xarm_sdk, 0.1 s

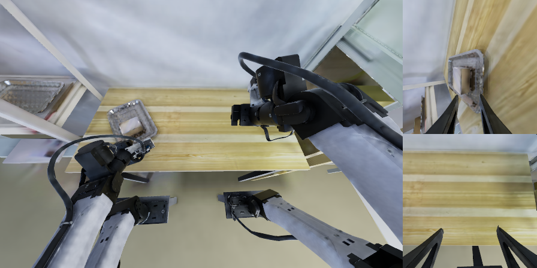R 297 -180 236, 56 -3 -83, -3 -100 2, 91. L 271 276 97, 82 2 -57, -53 -33 -78, 33. Camera 56 3 567, 47 -5 -88, -5 -100 3
right.set_servo_cartesian([296.8, -180.1, 236.1, 178.9, -34.0, -1.0])
right.set_gripper_position(845)
left.set_servo_cartesian([271.0, 275.8, 97.1, -126.0, -15.2, -77.7])
left.set_gripper_position(305)

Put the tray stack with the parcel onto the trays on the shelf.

right.set_servo_cartesian([292.5, -183.5, 242.8, 180.0, -34.1, -0.2])
right.set_gripper_position(849)
left.set_servo_cartesian([269.7, 272.8, 92.9, -126.9, -15.5, -78.3])
left.set_gripper_position(314)
